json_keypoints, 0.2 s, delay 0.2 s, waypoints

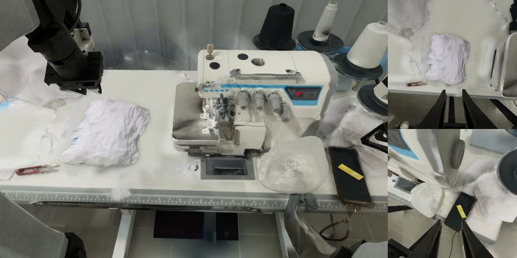R 259 -344 162, 51 30 -81, 39 -92 -10, 36. L 344 251 206, 35 3 -94, 10 -100 1, 30. Camera -79 4 560, 66 3 -75, 4 -100 -1
{"right": {"points": [197.8, -380.5, 258.3, 248.2, -318.7, 164.4, 270.0, -370.0, 159.0]}, "left": {"points": [301.9, 248.0, 318.5, 346.7, 226.4, 206.5, 341.9, 276.1, 206.1]}}

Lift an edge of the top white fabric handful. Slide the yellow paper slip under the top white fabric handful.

{"right": {"points": [199.8, -422.5, 194.3, 246.7, -344.6, 111.2, 281.4, -388.0, 108.7]}, "left": {"points": [338.8, 239.4, 273.2, 383.2, 220.6, 160.5, 375.8, 269.7, 160.3]}}
